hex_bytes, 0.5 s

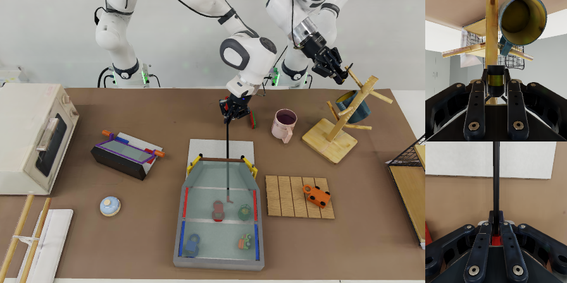R 69 833 692, -33 93 -14, -94 -33 3, 9. L 428 601 688, 67 45 -59, 66 1 75, 24. Camera 886, 1 82 58, 100 -1 0

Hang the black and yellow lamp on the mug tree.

80A7FD7FE7FB8007FDFFF8047FF801800800800FFF
